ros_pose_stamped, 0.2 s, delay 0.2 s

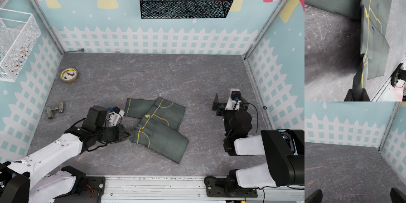R 363 -324 127, 98 -14 -12, -12 -98 16, 94. L 196 112 64, 18 -74 -65, -9 -67 74, 11. Camera -43 23 781, 50 -1 -87, 1 -100 1
right_pose: {position: {x: 0.3627, y: -0.3240, z: 0.1269}, orientation: {x: 0.747, y: 0.007, z: 0.657, w: 0.102}}
right_gripper: {position: 0.0936}
left_pose: {position: {x: 0.1965, y: 0.1119, z: 0.0644}, orientation: {x: 0.908, y: -0.006, z: 0.102, w: 0.406}}
left_gripper: {position: 0.0114}

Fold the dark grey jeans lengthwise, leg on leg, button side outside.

right_pose: {position: {x: 0.3628, y: -0.3240, z: 0.1270}, orientation: {x: 0.747, y: 0.006, z: 0.657, w: 0.102}}
left_pose: {position: {x: 0.1879, y: 0.1179, z: 0.0526}, orientation: {x: 0.911, y: -0.002, z: 0.070, w: 0.406}}
left_gripper: {position: 0.0000}
